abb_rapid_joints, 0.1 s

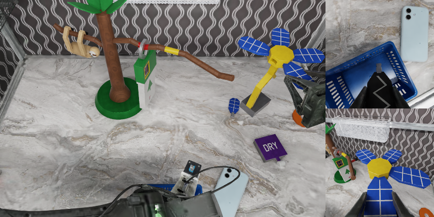R joints -2 51 59 -23 -22 -6, 314 -255 366, 91 33 -24, 35 -94 1, 36. L joints -76 96 65 -37 -19 -47, 146 -46 92, 39 -25 -88, -44 -90 6, 36. Camera 0 4 714, 57 0 -82, 0 -100 1
T_ROB_R: MoveAbsJ [-2.3,50.9,59.5,-23.0,-22.2,-6.0], vmax, fine, tool0;
T_ROB_R: g_MoveTo 36.0;
T_ROB_L: MoveAbsJ [-75.8,95.7,64.8,-37.1,-19.2,-46.8], vmax, fine, tool0;
T_ROB_L: g_MoveTo 35.7;

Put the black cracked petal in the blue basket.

T_ROB_R: MoveAbsJ [-3.7,53.6,56.0,-17.4,-18.1,-4.9], vmax, fine, tool0;
T_ROB_R: g_MoveTo 0.0;
T_ROB_L: MoveAbsJ [-75.6,96.2,63.0,-39.3,-19.8,-46.8], vmax, fine, tool0;
T_ROB_L: g_MoveTo 0.0;
